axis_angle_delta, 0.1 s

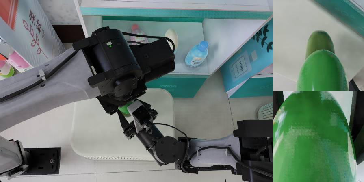R 153 12 146, 80 60 -5, 60 -80 2, 46. L 155 18 199, 9 -1 -100, 53 -84 6, 50. Camera 5 9 703, 31 -6 -95, -2 -100 5

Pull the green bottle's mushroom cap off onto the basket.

right position: -0.1 -0.2 -1.4; rotation: -1.00 0.05 0.00 4.1; gripper: 0.2
left position: 0.0 -0.1 0.2; rotation: -0.95 -0.07 -0.30 1.1; gripper: 0.7
